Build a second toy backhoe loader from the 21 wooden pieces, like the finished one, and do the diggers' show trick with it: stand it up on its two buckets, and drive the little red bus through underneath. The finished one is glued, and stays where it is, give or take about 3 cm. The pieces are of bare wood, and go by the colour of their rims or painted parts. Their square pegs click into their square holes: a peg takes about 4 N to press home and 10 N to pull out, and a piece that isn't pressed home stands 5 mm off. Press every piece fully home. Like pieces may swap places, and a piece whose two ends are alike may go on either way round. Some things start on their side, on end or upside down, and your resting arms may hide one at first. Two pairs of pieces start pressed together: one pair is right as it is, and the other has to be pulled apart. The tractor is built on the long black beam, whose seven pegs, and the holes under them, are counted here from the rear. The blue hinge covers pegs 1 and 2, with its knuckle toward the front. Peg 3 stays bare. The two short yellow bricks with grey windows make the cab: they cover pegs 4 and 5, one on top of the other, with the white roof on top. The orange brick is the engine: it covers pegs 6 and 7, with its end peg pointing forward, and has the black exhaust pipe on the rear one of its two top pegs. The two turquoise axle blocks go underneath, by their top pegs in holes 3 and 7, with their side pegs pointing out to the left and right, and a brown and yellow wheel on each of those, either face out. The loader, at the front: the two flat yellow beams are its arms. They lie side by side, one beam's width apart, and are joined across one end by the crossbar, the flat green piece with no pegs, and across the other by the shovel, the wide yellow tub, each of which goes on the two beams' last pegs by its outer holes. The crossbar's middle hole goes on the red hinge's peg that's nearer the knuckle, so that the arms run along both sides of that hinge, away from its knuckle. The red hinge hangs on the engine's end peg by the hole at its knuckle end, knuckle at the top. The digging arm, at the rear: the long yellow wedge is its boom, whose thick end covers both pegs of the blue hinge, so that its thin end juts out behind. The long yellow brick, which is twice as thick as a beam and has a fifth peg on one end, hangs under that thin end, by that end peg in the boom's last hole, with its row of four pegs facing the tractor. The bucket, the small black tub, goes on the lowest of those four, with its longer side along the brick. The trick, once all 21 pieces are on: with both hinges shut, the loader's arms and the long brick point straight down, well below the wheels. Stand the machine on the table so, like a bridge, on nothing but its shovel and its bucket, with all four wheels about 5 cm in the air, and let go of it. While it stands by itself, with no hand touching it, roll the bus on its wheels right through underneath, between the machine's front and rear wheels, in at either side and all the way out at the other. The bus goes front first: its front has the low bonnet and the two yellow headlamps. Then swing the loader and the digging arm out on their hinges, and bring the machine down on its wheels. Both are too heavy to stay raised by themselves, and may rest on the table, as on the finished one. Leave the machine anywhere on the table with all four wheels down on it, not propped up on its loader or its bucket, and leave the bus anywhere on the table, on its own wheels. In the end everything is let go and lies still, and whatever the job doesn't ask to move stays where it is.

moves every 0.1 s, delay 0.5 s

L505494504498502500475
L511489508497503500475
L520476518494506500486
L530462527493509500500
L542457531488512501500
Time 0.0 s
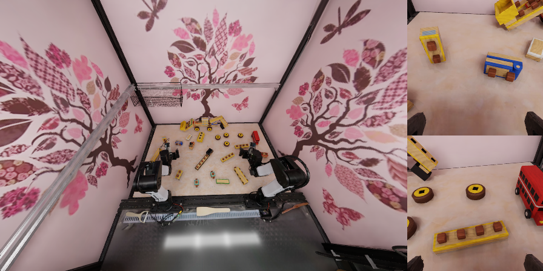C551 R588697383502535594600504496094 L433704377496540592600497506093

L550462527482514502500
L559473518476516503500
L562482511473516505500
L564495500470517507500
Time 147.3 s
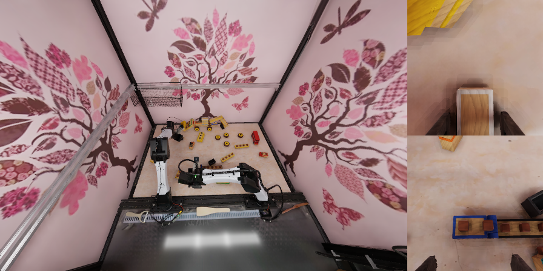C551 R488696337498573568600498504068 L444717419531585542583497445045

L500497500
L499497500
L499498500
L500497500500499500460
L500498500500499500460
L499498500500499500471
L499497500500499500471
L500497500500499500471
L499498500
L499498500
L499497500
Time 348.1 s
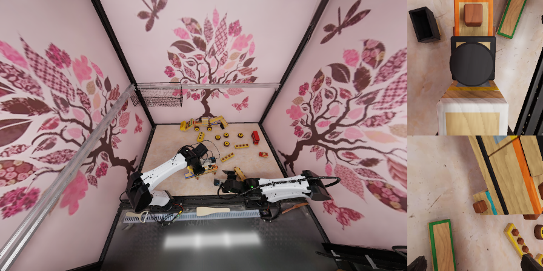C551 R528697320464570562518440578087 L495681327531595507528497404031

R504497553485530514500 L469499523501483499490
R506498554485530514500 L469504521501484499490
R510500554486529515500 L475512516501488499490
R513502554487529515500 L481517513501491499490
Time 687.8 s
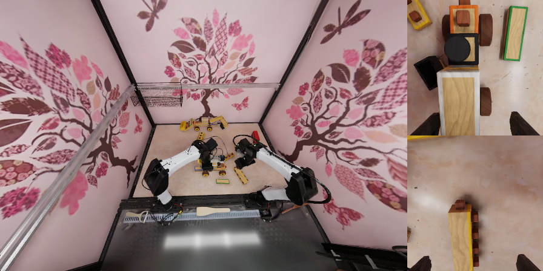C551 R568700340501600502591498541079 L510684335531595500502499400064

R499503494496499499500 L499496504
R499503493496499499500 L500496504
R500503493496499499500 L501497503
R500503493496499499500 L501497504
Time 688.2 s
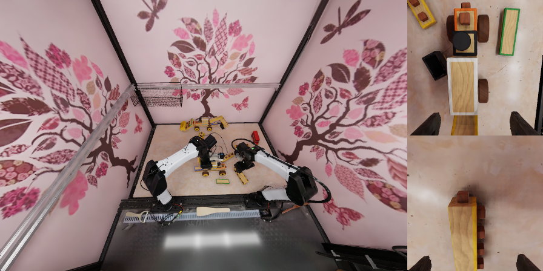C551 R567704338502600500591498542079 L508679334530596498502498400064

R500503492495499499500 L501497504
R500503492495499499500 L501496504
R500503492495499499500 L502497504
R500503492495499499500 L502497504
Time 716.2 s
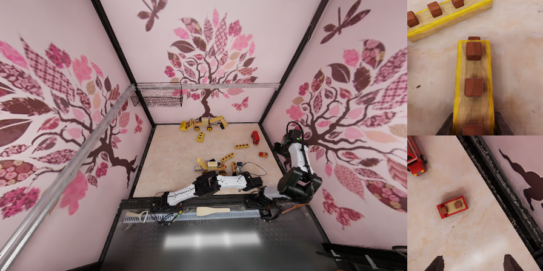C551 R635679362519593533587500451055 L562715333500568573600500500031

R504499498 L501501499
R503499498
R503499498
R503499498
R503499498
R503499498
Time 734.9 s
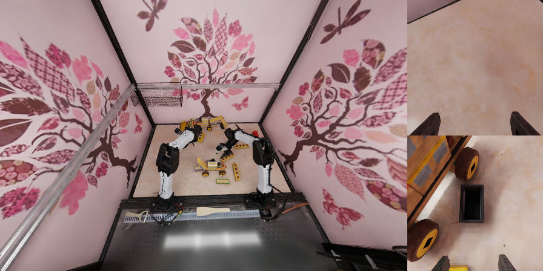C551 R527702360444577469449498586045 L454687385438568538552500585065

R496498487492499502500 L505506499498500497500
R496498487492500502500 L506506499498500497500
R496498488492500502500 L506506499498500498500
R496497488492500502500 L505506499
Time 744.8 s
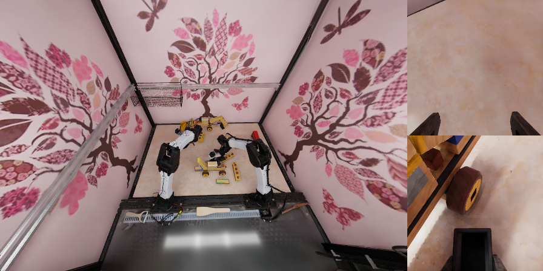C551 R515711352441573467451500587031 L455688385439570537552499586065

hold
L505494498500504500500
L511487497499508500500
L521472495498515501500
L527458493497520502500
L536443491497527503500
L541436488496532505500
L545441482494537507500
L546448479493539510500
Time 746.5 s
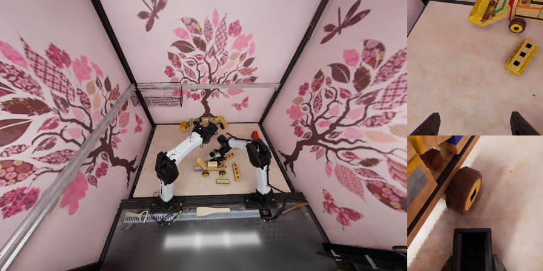C551 R515711352441573467451500587031 L488661375468569565595521524065

L545495462509546514500
L544496461512545513500
L541501459514544511500
L541504458516544510500
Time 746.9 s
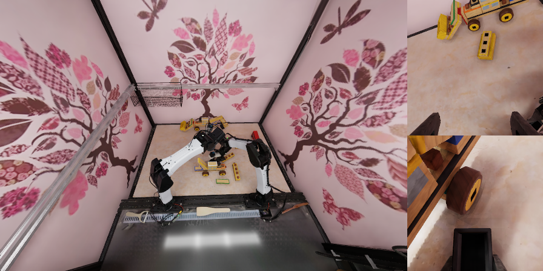C551 R515711352441573467451500587031 L502655363491567574591535480065

R500489500 L538509457518542509500
R500479500 L536511456519541507500
R499464500 L533515456521540505500
R498450502 L531517456521539503500
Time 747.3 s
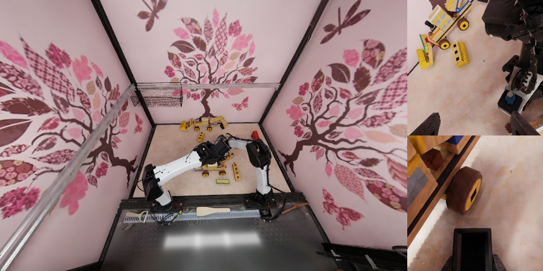C551 R515711352441573467451500587031 L513659348513564576564553444065

R500437503503501502490 L527522458522537501500
R502432502503501502490 L526524458522535499500
R503424498503501503490 L524528462520531496500
R503417495502500504490 L523528465519528493500
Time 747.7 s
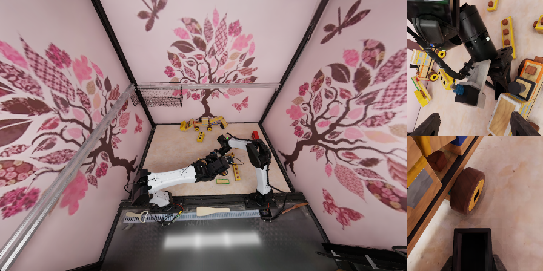C551 R515710351442573465451502587031 L520670332535560572524569432065

R504411490503502504490 L522520476514520490500
R504408486503503503490 L521515483510514488500
R509422470502511497490 L521501490506508486500
R512435458500519492490 L518495493503505485500
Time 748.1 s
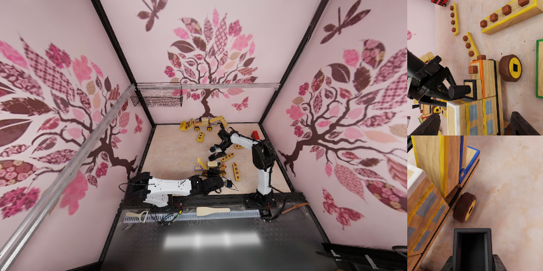C551 R514693353440573468451497587031 L522685320550556566492579439065

R519465449495529482490 L515488496501503486500
R523487451492536474490 L510486498500502487500
R529507462490544471490 L508486498500502489500
R533516472492550470490 L506488498500501491500
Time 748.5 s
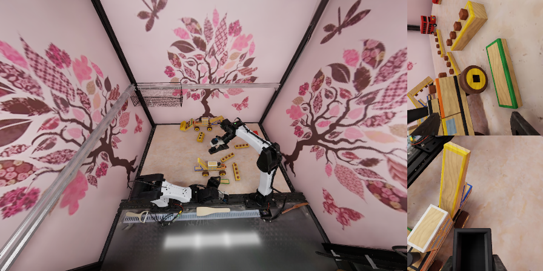C551 R514663353435572476454488588031 L525701312561551561476585453065

R538516480497555474490 L505490498500501492500
R541510484502558478490 L504491498500501493500
R544506491508561485490 L504491499500501493500
R545504497512563489490 L503491499500501493500
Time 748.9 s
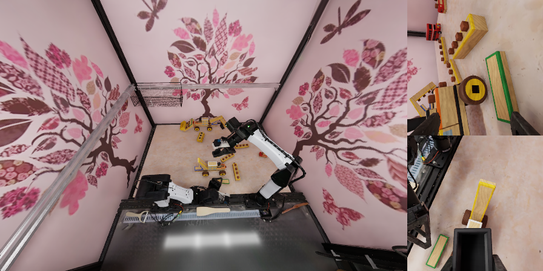C551 R518652335441579485470496595031 L527701312564547561479587455065

R545504504516564496490 L503491499500501493500
R544502510520565502490 L503491499500501493500
R543500515524564509490 L503491499500501493500
R542495519528563516490 L503491499500501493500
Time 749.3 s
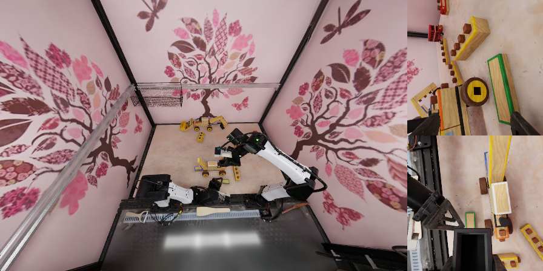C551 R529657322464593503519504598031 L528701311565546561480587455065

R540492523531561523490 L504491499500501493500
R539489526533559529490 L505491499500501494500
R535506528528554526490 L504492499499501495500
R531524528522550522490 L503494500499501496500
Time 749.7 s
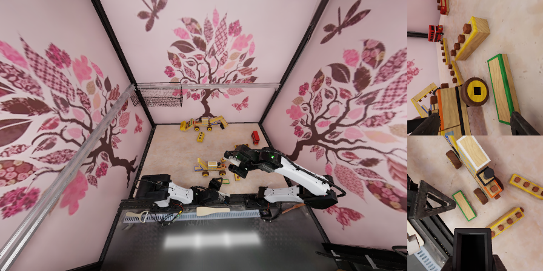C551 R542660318477594526560492580031 L528701311565546561480587455065

R520545524515537514490 L503495499499501497500
R508555519511524510490 L503495499499501497500
R497549516509514509490 L502495500
R490539515508509509490 L502495500
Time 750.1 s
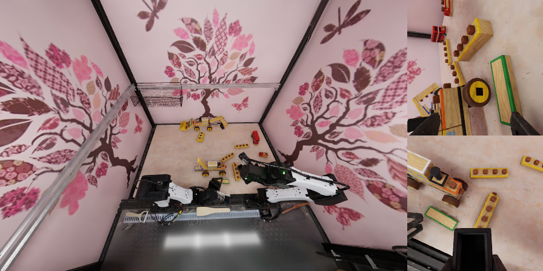C551 R555662320485582555591490540031 L528700311566544561483588455065

R485522513508506510490 L502495500
R485515511508504508490 L502495500
R487508510508503507490 L502495500
R490506509508503505490 L502495500
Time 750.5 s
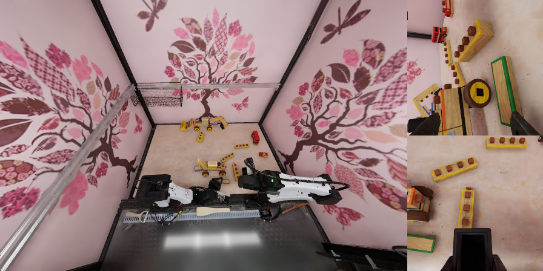C551 R566683323502578563599491508031 L528700311567544560483588455065

R492503509507503505490 L501496501
R493501508507503504490 L501496500
R494501508507502504490 L501498500
R495501508507502503490 L500498500
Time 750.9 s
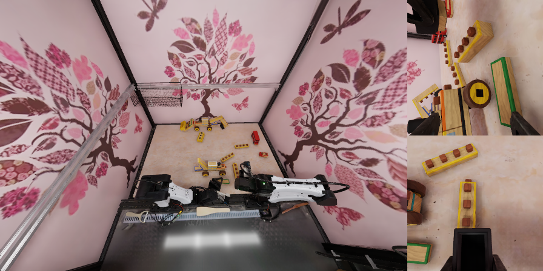C551 R564691324500577563600496505031 L528700311567544560483588455065

R495501507507502503490 L500498501
R495501507507502503490
R495499507507502503490 L500498501
R496498507507502502490 L500498501
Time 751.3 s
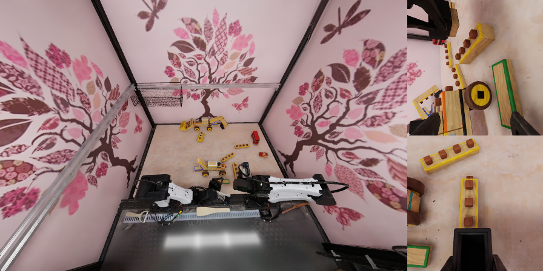C551 R564694324501578563600496504031 L529699311568543559484588455065

R496496508507502503490
R497495508507501502490
R497495508507501502490
R497495508507502502490
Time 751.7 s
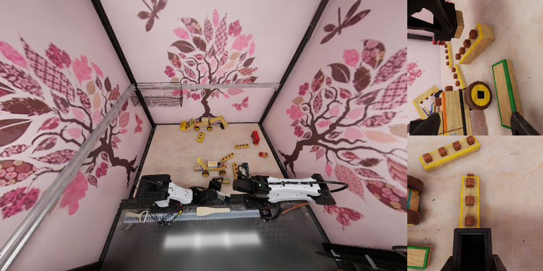C551 R563696324500578563600497504031 L529699311568543559484588455065

R498495508507502502490
R498495508507502502490
R498495508507501502490
R498495508507501502490
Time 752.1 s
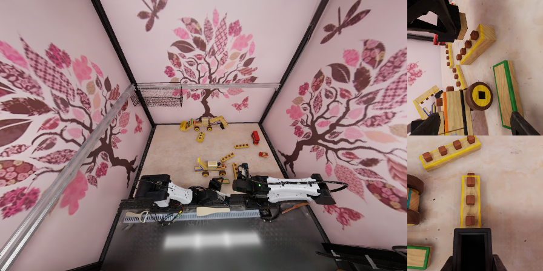C551 R563696324500578563600497504031 L529699311569542559485588455065

R498495508507502502490
R497495508507502502490
R497495508507502502490
R497495508507502501490
R498495508507501501490
R497495508507501502490
R497494508507502502490
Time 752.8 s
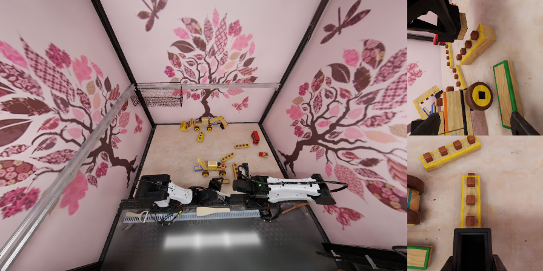C551 R563696324500578563600497504031 L529699311569542559485588455065

R497494508507502502490
R498494508507502502490
R497494508507501502490
R497494508507501502490
R497494508507502502490
R497494508507502502490
R497494508507502502490
R497494508507501502490
R497494508507501502490
R497494508507501502490
R497494508507502502490
R496498511507502503490
R495501514507502503490
R496500514507502502490
R496496514507501501490
R496494511507501501490
R498495510506501501490
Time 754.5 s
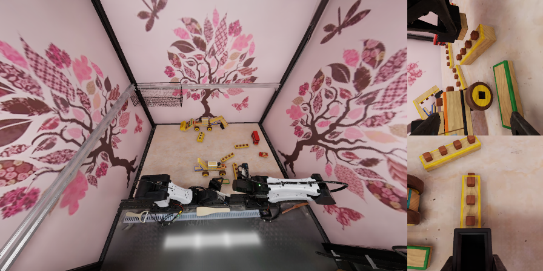C551 R563696324499577563600498504031 L529699311569542559485588455065

R498495508506501500490
R499495507506501500490
R500496505506501500490
R500497504506501500490
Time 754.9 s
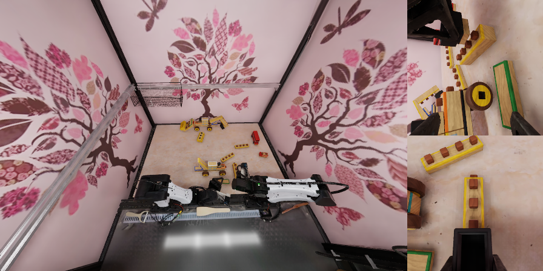C551 R562697326498577564600499503031 L529699311569542559485588455065

R501498503506502500490
R502498502506502500490
R503498503506502500490
R503498504506502500490
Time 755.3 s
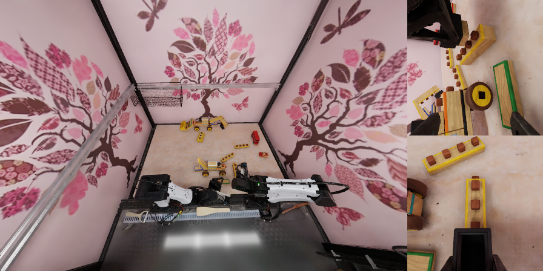C551 R562697326498577564600499504031 L529699311569542559485588455065

R503499505506503500490
R502499506507502500490
R502501507507502500490
R502501507507502500490
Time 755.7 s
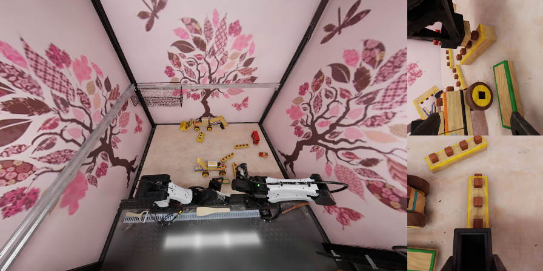C551 R561698325497577564600500505031 L529699311569542559485588455065

R501499507507502500490
R499496508507502501490
R499495508507502501490
R499495508507502501490
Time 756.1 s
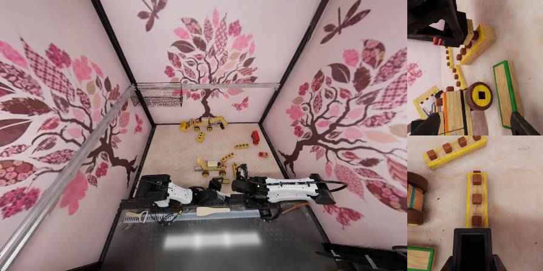C551 R561699324497577564600500504031 L529699311569542559485588455065

R500495508507502501490
R500495508507502501490
R500495508507502500490
R500495508507502500490
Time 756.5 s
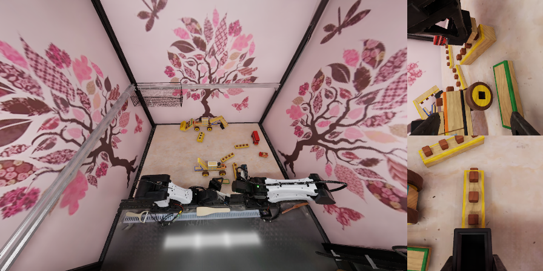C551 R562700324498577563600499504031 L529699311569542559485588455065

R500495508507502500490
R500495507506502501490
R500495507506502501490
R500495507506502501490
R500495507506502500490
R501495507506502500490
R500495506506502500490
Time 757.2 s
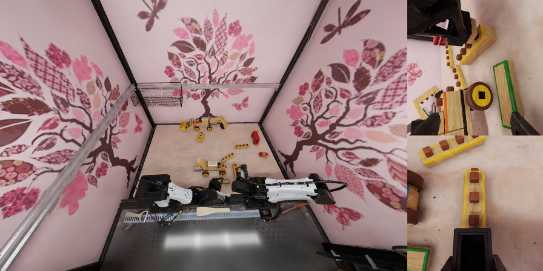C551 R562700324498577564600499504031 L529699311569542559485588455065

R500495506506502501490
R500495506506501501490
R500495506505501501490
R500495506505501501490
R500495506505501501490
R500495506505501501490
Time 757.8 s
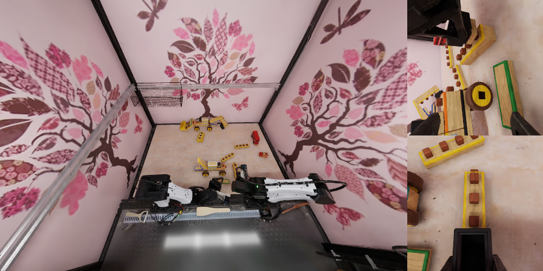C551 R562700325499577564600499504031 L529699311569542559485588455065

R501495506505501500490
R501495506505501500490
R501495506505501500490
R501495506505502500490
R501495507505502500490
R501496506504502500490
R500496505504501500490
R500496505504501500490
R500496505504501500490
R500496505504501500490
